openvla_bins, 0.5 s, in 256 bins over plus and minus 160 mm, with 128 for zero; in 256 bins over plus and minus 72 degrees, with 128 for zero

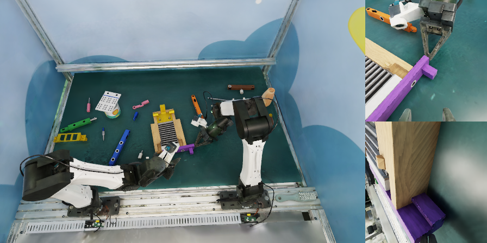R 66 109 1016, -70 65 31, 54 19 82, 0. L -30 148 902, 59 -29 75, 74 57 -36, 29. Camera 946, 0 -54 -84

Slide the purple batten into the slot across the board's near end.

118 130 126 128 128 128 0 128 128 128 128 128 128 79
